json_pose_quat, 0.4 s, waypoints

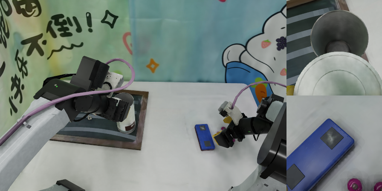R 299 -265 67, 34 56 -76, 81 -58 -7, 94. L 264 130 220, 54 -20 -81, -35 -94 0, 78. Camera -118 -2 726, 65 5 -76, 7 -100 -1
{"right": {"position": [0.299, -0.265, 0.067], "rotation": [0.186, -0.840, -0.416, -0.294], "gripper": 0.094}, "left": {"position": [0.264, 0.130, 0.220], "rotation": [0.055, 0.938, -0.167, 0.299], "gripper": 0.078}}

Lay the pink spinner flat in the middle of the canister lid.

{"right": {"position": [0.283, -0.335, 0.059], "rotation": [0.094, -0.894, -0.379, -0.220]}, "left": {"position": [0.265, 0.130, 0.220], "rotation": [0.055, 0.938, -0.168, 0.299], "gripper": 0.067}}
